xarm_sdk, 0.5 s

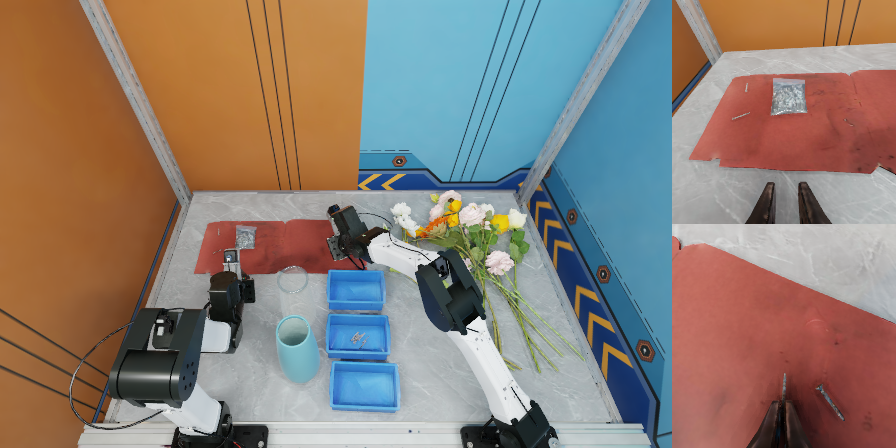R 526 57 17, 57 31 -76, 46 -89 -2, 5. L 383 324 77, 90 14 -42, 12 -99 -9, 17. Camera -121 55 900, 63 1 -77, 0 -100 -1
right.set_servo_cartesian([526.4, 57.3, 17.0, -178.6, -40.4, 26.4])
right.set_gripper_position(43)
left.set_servo_cartesian([383.3, 323.7, 77.1, -168.0, -64.6, -4.1])
left.set_gripper_position(156)

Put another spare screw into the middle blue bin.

right.set_servo_cartesian([520.6, 52.1, 52.0, -179.1, -40.1, 26.2])
right.set_gripper_position(4)
left.set_servo_cartesian([383.4, 323.7, 77.3, -168.0, -64.6, -4.1])
left.set_gripper_position(165)
